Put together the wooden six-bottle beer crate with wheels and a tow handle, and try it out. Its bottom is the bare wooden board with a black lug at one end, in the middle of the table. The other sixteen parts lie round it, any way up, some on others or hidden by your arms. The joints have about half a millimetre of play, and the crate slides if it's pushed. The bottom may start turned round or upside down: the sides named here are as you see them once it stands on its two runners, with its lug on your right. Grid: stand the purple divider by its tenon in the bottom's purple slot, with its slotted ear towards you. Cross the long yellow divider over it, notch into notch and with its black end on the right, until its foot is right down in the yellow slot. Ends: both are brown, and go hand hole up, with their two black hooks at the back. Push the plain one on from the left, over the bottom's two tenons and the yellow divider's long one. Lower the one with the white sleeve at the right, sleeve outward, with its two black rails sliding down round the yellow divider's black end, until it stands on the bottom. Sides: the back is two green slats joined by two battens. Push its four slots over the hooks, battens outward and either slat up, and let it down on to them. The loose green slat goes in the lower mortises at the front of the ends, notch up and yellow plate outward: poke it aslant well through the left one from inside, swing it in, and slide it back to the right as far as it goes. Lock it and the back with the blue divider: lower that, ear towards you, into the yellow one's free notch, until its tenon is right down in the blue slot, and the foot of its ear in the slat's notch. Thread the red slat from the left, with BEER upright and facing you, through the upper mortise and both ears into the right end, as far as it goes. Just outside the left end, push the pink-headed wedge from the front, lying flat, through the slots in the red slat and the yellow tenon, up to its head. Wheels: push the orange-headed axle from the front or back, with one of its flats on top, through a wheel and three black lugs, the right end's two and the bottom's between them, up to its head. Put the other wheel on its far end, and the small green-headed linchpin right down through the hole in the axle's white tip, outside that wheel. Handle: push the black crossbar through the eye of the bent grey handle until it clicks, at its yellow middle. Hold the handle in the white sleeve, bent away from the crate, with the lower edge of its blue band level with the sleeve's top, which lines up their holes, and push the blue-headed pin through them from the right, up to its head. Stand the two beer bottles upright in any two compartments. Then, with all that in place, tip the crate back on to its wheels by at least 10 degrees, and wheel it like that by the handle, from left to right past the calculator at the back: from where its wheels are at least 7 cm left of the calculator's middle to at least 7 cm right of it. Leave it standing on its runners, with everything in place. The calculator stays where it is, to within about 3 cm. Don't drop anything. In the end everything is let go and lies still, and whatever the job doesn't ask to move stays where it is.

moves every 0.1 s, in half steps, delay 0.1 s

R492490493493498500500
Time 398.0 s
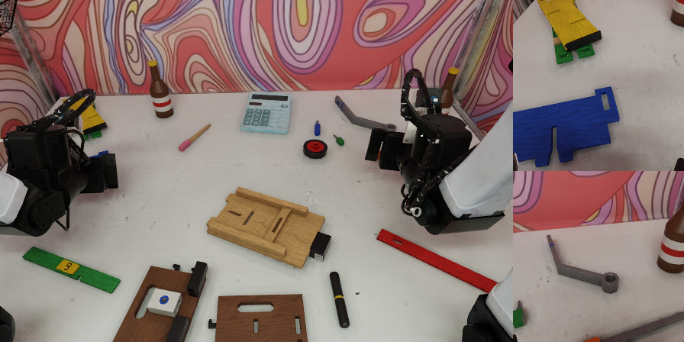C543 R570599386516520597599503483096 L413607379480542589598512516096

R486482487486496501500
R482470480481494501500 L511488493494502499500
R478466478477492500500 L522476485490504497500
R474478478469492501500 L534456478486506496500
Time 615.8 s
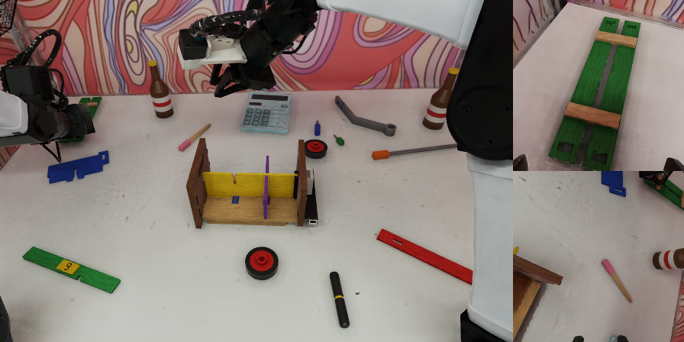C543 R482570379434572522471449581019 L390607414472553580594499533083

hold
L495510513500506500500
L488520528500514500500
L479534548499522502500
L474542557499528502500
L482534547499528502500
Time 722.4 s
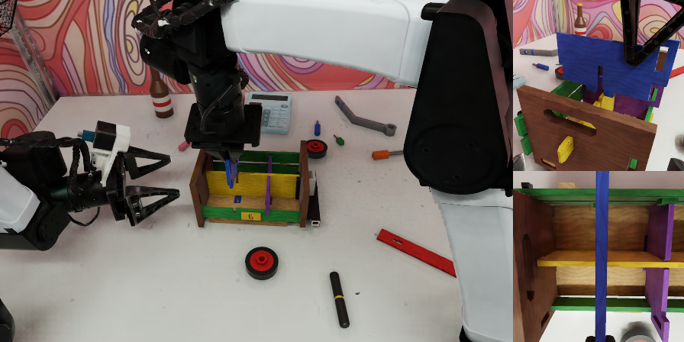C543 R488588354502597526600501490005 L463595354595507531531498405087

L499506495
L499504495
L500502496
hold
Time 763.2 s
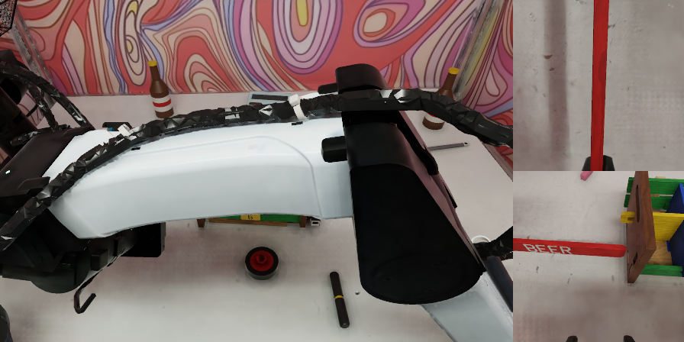C543 R460588329502563578600501496026 L415604356524597503492505400006

L506512482488500497495
L506512482489500496495
L506508485490500497495
L505504487492500498495
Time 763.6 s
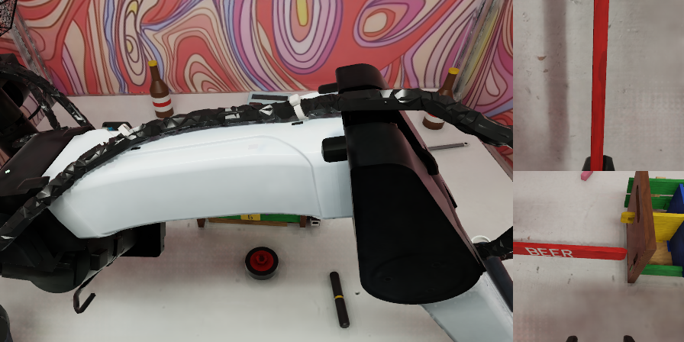C543 R460588329502563578600501496026 L415605355524597500493502400006

L504500493
L502500497
hold
hold
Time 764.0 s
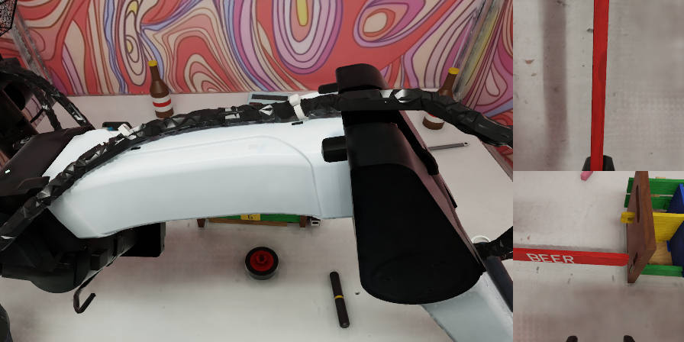C543 R460588329502563578600501496026 L415605354525597497493499400006

L501498503
L501498503
L501498503
L501498503
L501498503
L501498503
L501498503
R525500508496500500514 L501498503
R550500518491502499514 L501498503
R576496521486500501507
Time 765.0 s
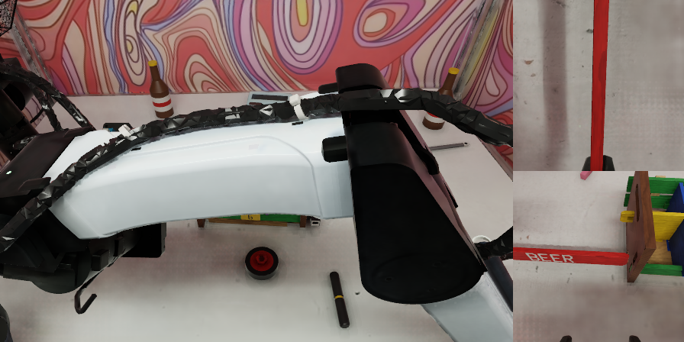C543 R462589329503564577600500496036 L415605354525597497493499400006

R585484529484500504500
R585478529483500509500
R550484518489496507500
R549494515486496504500
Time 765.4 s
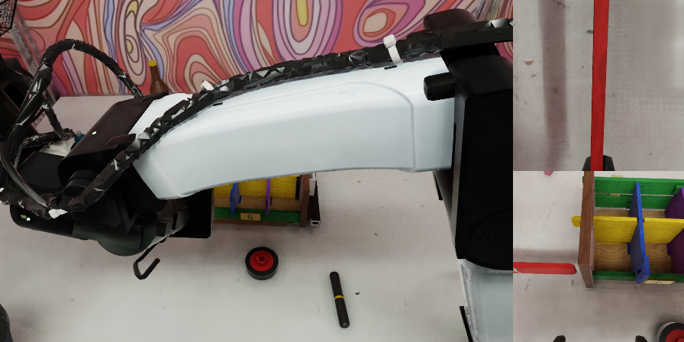C543 R476587333505569572600500492039 L416605354525597497493499400006

R555502516485494503500
R578504520481496501500
R560496516486496504500
R554492515488494505500
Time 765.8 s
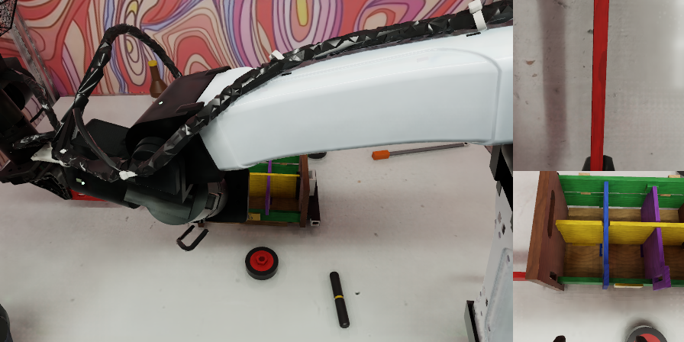C543 R487587336506574567600500491039 L416605354525597497493499400006

R559498514485492503500
R576504516481492501500
R558498515487494502500
R556498512487492502500
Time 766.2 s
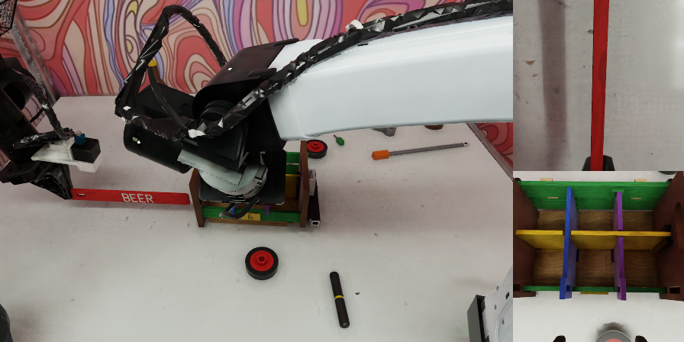C543 R498586340506579561600501490039 L416605354525597497493499400006

R560502512486492501500
R577506515481492501500
R557500513487494502500
R551500509487490502500
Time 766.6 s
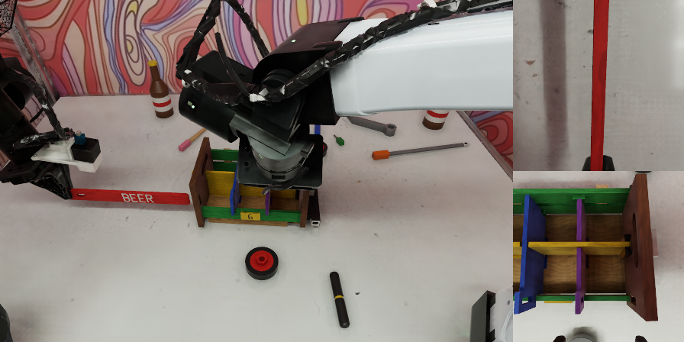C543 R509585343506583555599501489039 L416605354525597497493499400006

R553506508487490499500
R548516509487490499500
R533518510491492499500
R510526506496490500500
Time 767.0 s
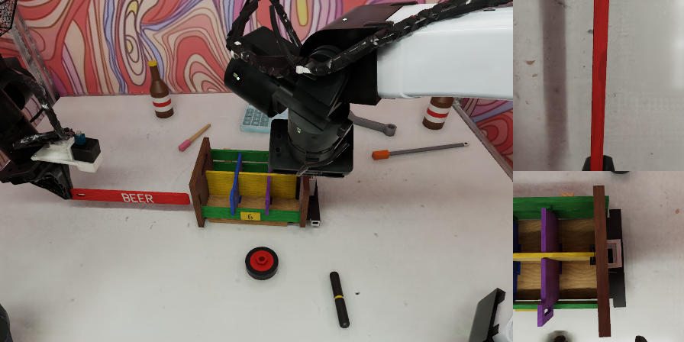C543 R518584345506586551599501488039 L416605354525597497493499400006

R499532509497490501500
R498532515499492502500
R495532520501494503500
R492534521501494503500
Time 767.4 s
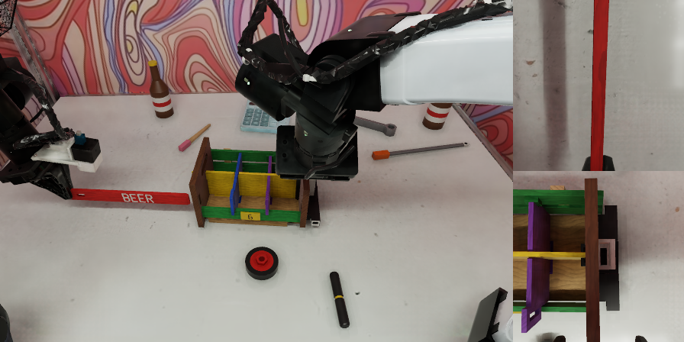C543 R520588346505587549600499490039 L416605354525597497493499400006

R492540521501494503500
R493542519
R495540520
R493530517
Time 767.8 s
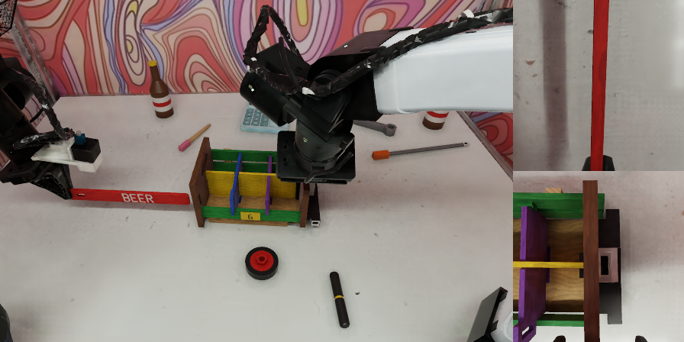C543 R520592349505587549600500491039 L416605354525597497493499400006

R493528517
R492528514
R495532513
R497528510
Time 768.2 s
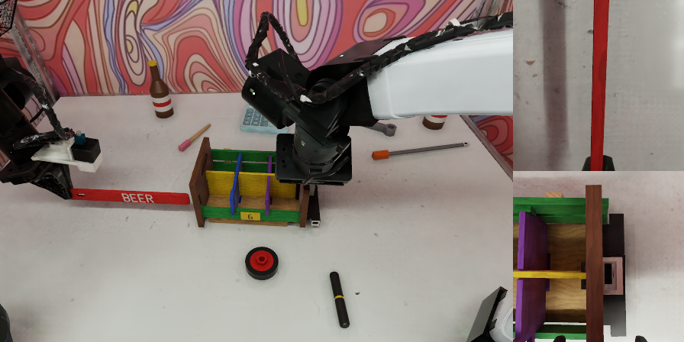C543 R519595351504587549600501491039 L416605354525597497493499400006

R497526510
R497526510
R497528512
R499528509
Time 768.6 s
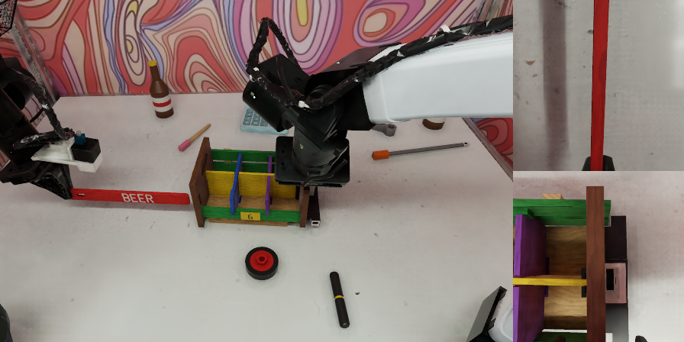C543 R519597352504587549600501491039 L416605354525597497493499400006

R498522508
R498518503
R498516503
R499516502
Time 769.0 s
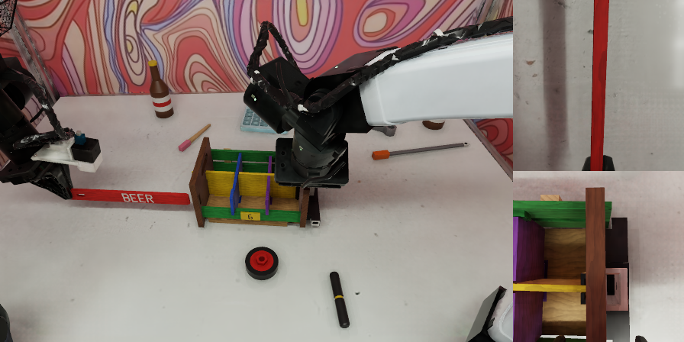C543 R519598353503587550600501491039 L416605354525597497493499400006

R499516502
R499514502
R497508501
hold
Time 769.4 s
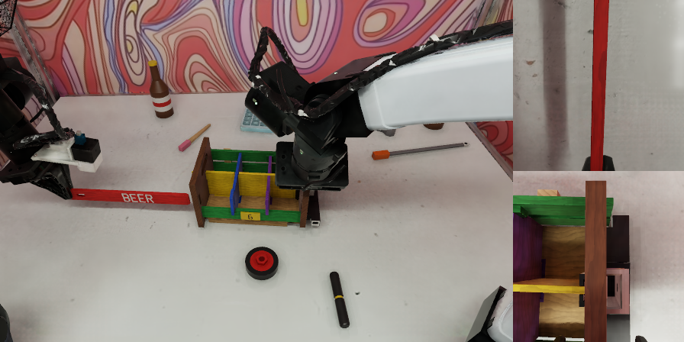C543 R519600353503587549600501493039 L416605354525597497493499400006

hold
hold
hold
hold
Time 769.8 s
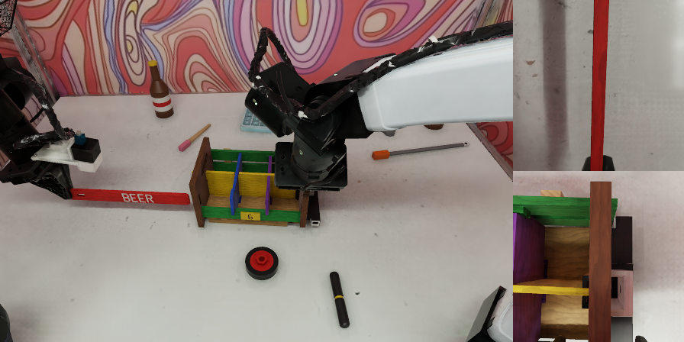C543 R519600353502587549600501493039 L416605354525597497493499400006

R501500498498500499460
R501500498498500499460
R501500498498500499484
R503500499498500499491
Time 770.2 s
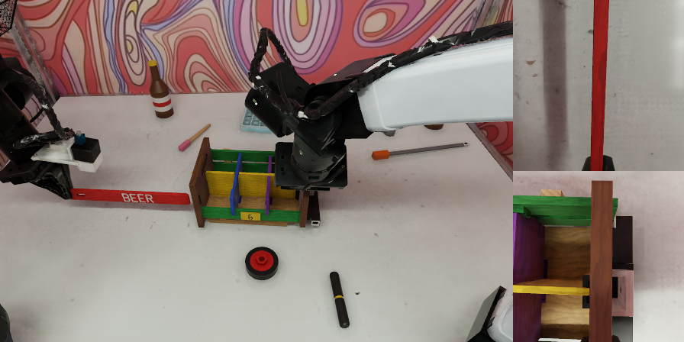C543 R519600353502587549600501493010 L416605354525597497493499400006

R501500498500500500491
R501500498498500499490
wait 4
L507500500
L513500498
L515498497
L514498496
L512498495
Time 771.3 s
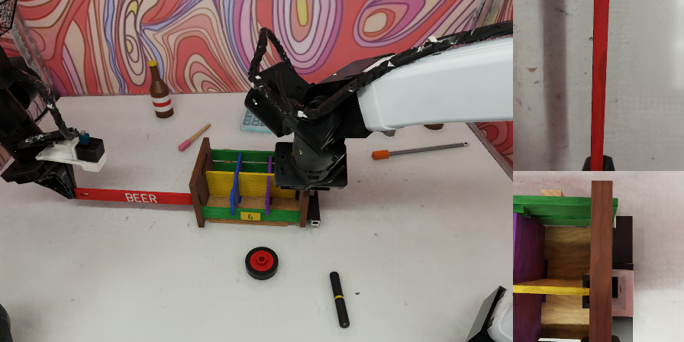C543 R519600353502587549600501493010 L417605354525597497492499400006

L510500494
L510498494
L511498493
L511498493
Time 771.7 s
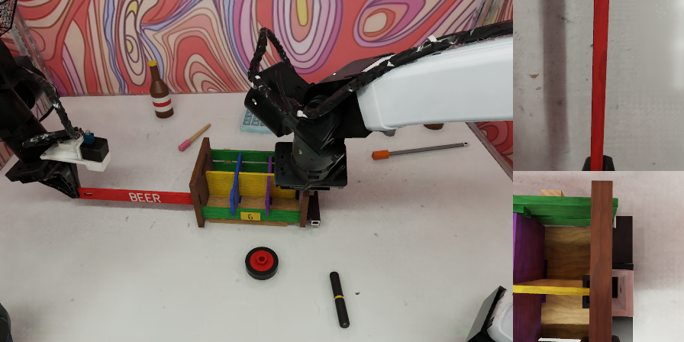C543 R519600353502587549600501493010 L419605355525597497492499400006

L508500491
L505500491
L502500492
L502500492
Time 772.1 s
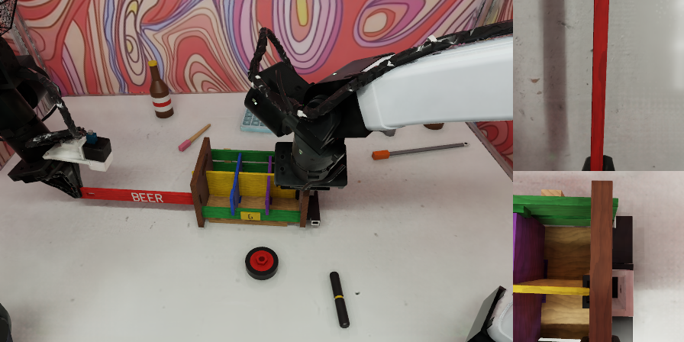C543 R519600353502587549600501493010 L420605355525597497492499400006

L502500492
L502500492
L503500495
hold
hold
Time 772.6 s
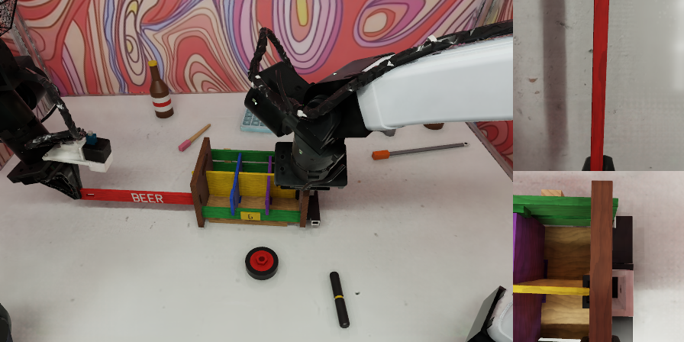C543 R519600353502587549600501493010 L420605354525597498493499400006

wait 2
L520500498
L541500496
L554500494
L552500493
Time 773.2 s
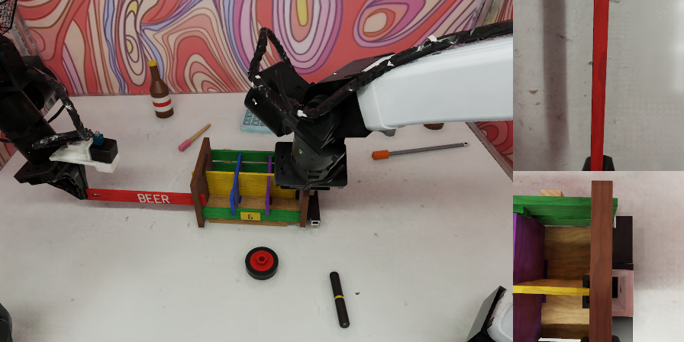C543 R519600353502587549600501493010 L424605354525597498492500400006

L541500494
L524500495
L519500495
L518500497
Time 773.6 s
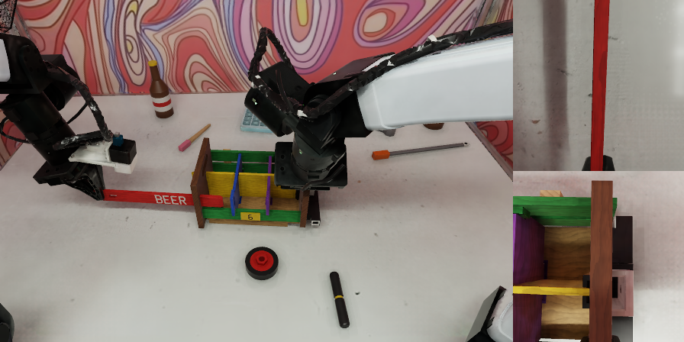C543 R519600353502587549600501493010 L430605353525597497492499400006

L520500498
L515500497
L513500498
L513500498
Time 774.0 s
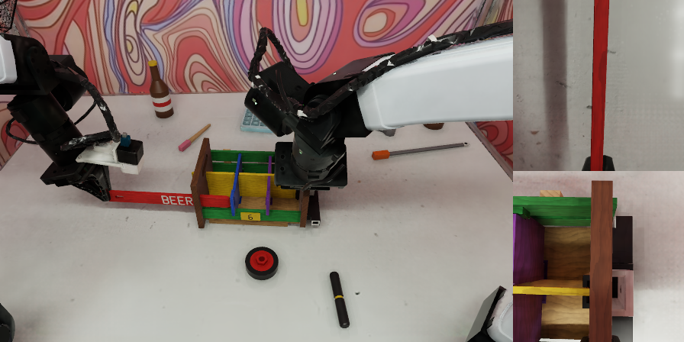C543 R519600353502587549600501493010 L433605352525597497492499400006

L514500499
L516500500
L509500501
L504500500
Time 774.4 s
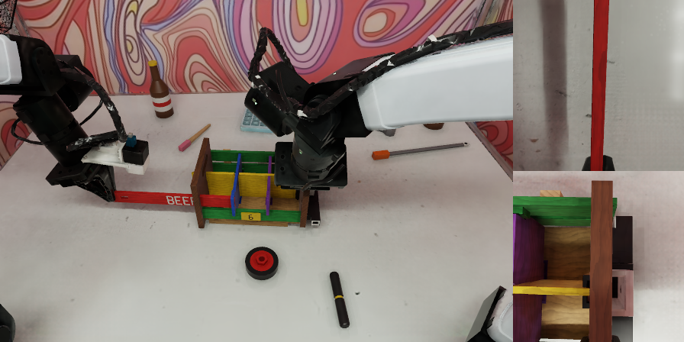C543 R519600353502587549600501493010 L436605352525597497493499400006

hold
hold
L519500499
L539500497
L550500497
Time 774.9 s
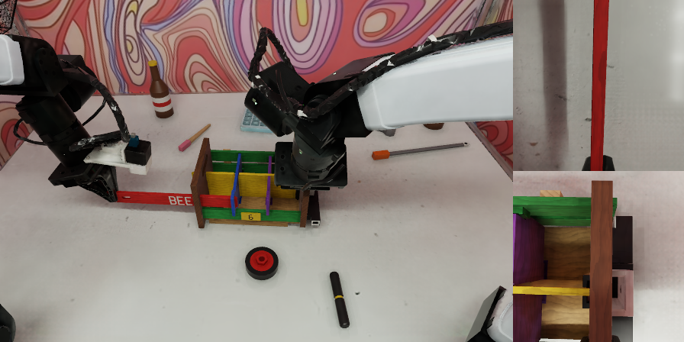C543 R519600353502587549600501493010 L437605352525597497493499400006

L549500496
L539500497
L524500498
L519500499
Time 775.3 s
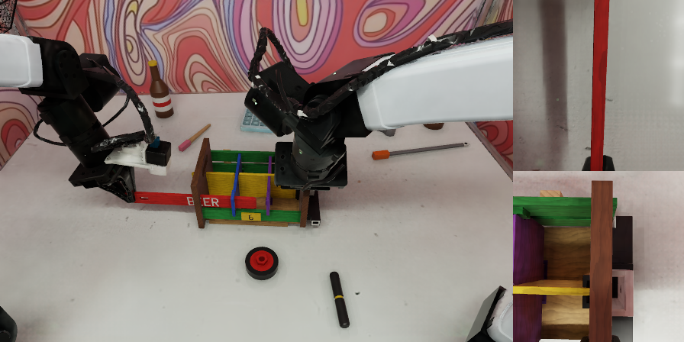C543 R519600353503587549600501493010 L445605351525597497493499400006

L518500501
L520500502
L518500501
L517500503
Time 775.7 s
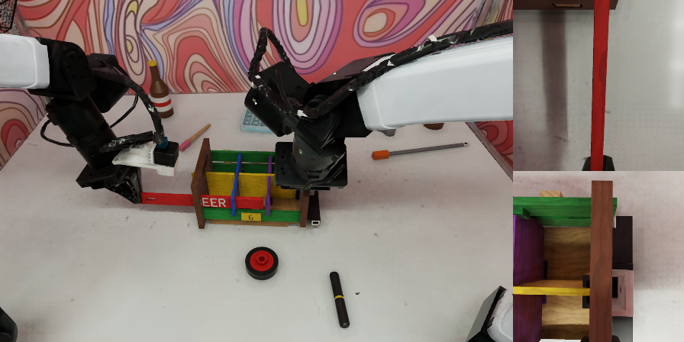C543 R519600353503587549600501493010 L448605351525597497493499400006

L517500503
L517500503
L511500504
L508500507
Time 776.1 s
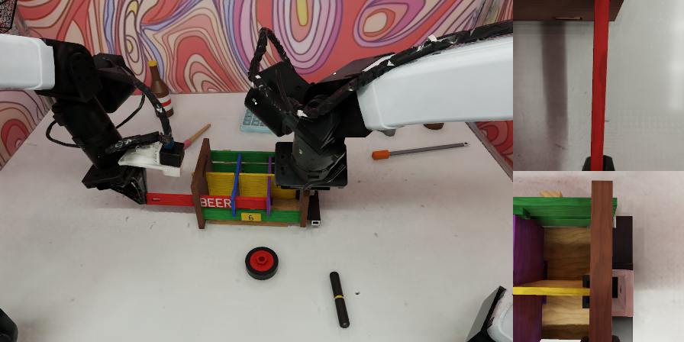C543 R519600353503587549600501493010 L450605350525597497494499400006

L505500507
L505500507
L505500507
L503500506
L503500506
L503500506
L503500506
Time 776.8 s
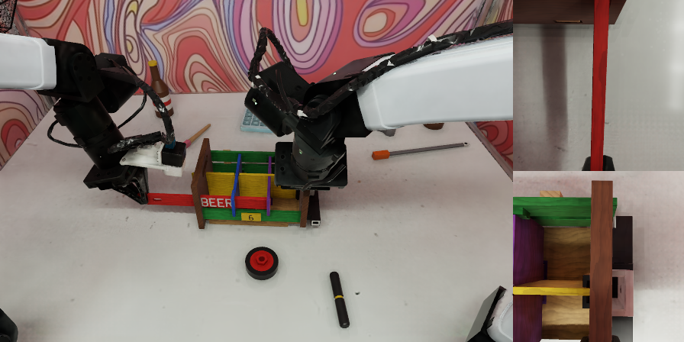C543 R519600353503587549600501493010 L450605350525597497494499400006

L501500505
L501502505
L501502505
L501502505
L501502505
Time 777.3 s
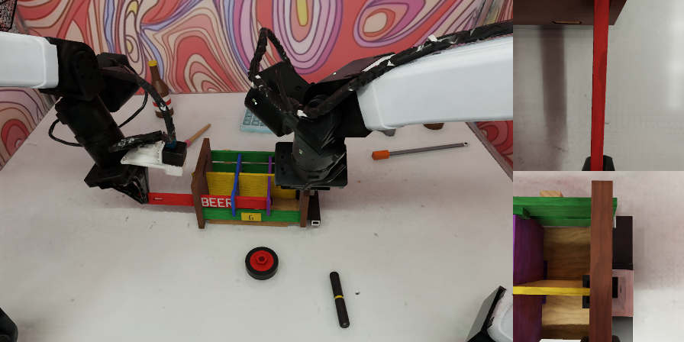C543 R519600353503587549600501493010 L450605350525597497493498400006

L501502503
hold
L519500499
L537500496
L552500493
L554500494500496500495
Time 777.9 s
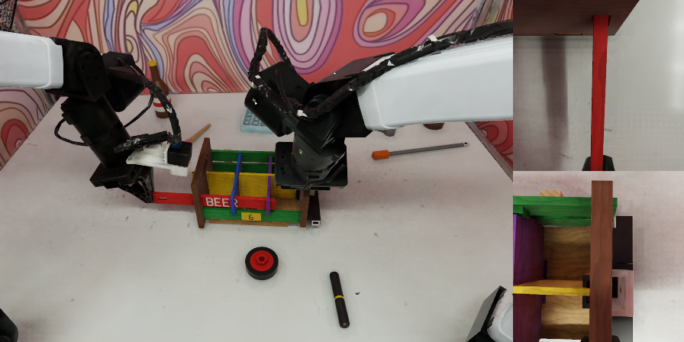C543 R519600353503587549600501493010 L453605351524597498492500400006

L545500494
L538500494
L532502493
L525502494
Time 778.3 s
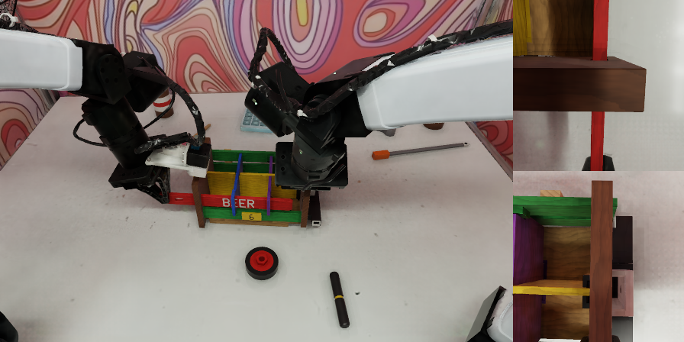C543 R519600353503587549600500493010 L460605350524597498492500400006

L519500495
L515500497
L514500496
L512500495
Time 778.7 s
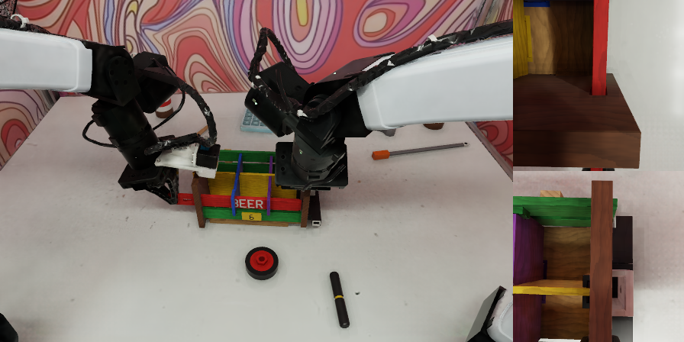C543 R519600353503587549600500493010 L463605350524597498492500400006

L514500496
L515500497
L511500497
L507500495
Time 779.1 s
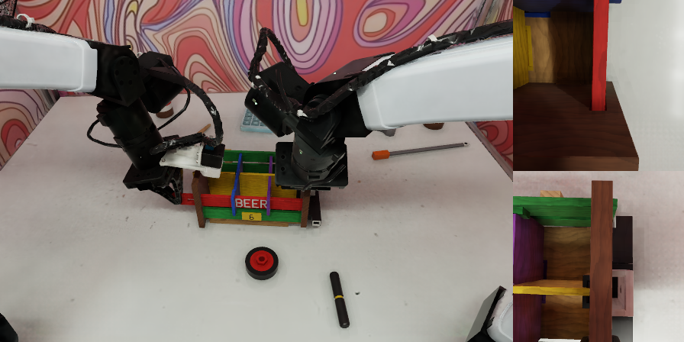C543 R519600353503587549600500493010 L465605350524597498492500400006

L503500495
L503500495
L505500496
L505500496
L505500496
L504502498
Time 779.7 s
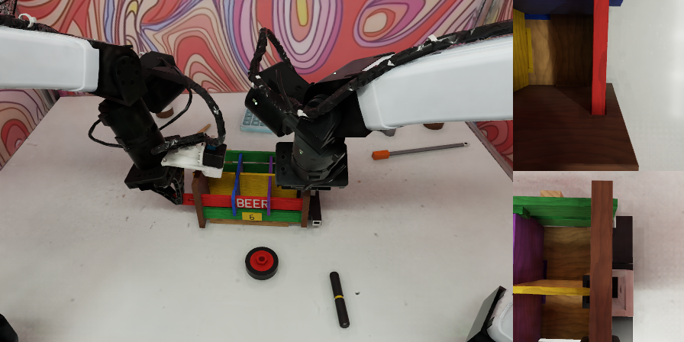C543 R519600353503587549600500493010 L465605350524597498493500400006

hold
hold
hold
L504502498
